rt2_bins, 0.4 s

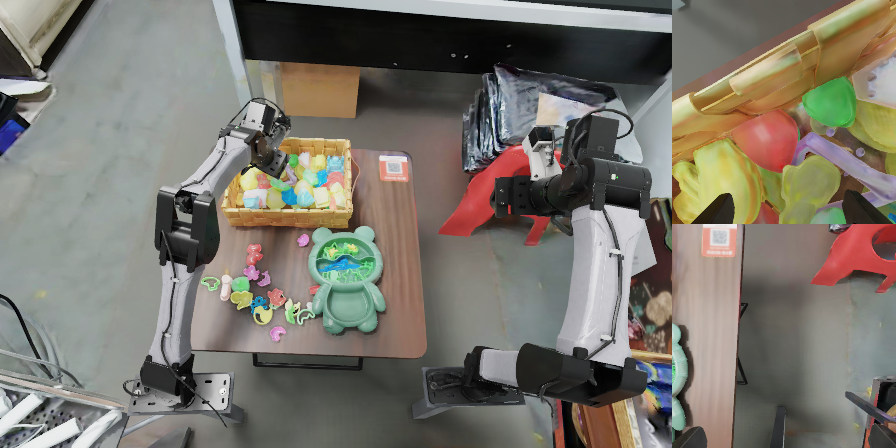R 280 -355 314, 48 0 -88, -2 -100 -1, 92. L 567 143 66, 45 -13 -88, -48 -87 -11, 63. Camera -120 9 933, 49 -3 -87, -3 -100 2

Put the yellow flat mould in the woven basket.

0 128 128 128 128 128 128 0 120 129 171 126 133 134 79
